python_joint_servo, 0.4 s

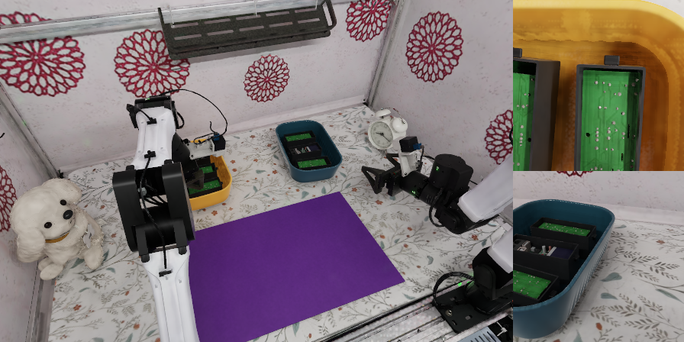R joints -1 91 11 71 -12 -3, 358 -280 104, 97 18 -17, 19 -98 2, 92. L joints -8 140 138 -76 16 81, 501 193 92, 13 -30 -95, -99 -2 -13, 68. Camera -80 239 651, 67 -25 -69, -36 -93 0
right.servo_j([-0.018, 1.592, 0.186, 1.241, -0.211, -0.050])
right.gripper.move(0.092)
left.servo_j([-0.141, 2.441, 2.411, -1.333, 0.276, 1.420])
left.gripper.move(0.068)

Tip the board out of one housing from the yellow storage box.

left.servo_j([-0.165, 2.497, 2.459, -1.357, 0.287, 1.402])
left.gripper.move(0.058)
